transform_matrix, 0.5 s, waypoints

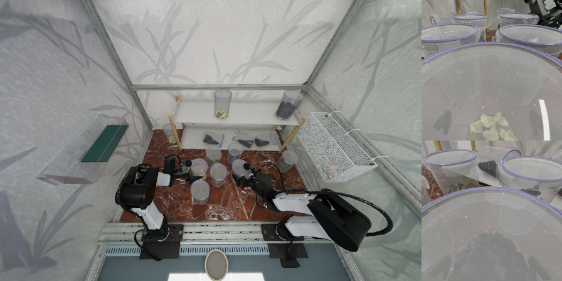R 295 -113 87, 79 50 -36, 54 -84 0, 87. L 304 132 84, 24 -95 -22, -97 -25 2, 87. Camera -53 61 802, 64 0 -77, -1 -100 0
right matrix: 0.304 0.536 0.787 0.295 0.192 -0.844 0.501 -0.113 0.933 -0.001 -0.359 0.087; gripper: 0.087
left matrix: 0.073 -0.968 0.238 0.304 -0.207 -0.248 -0.946 0.132 0.976 0.020 -0.218 0.084; gripper: 0.087

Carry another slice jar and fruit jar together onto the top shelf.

right matrix: 0.292 0.301 0.908 0.324 0.078 -0.953 0.291 -0.158 0.953 -0.015 -0.302 0.290; gripper: 0.046
left matrix: 0.110 -0.849 0.516 0.348 -0.177 -0.528 -0.831 0.161 0.978 0.000 -0.209 0.289; gripper: 0.046
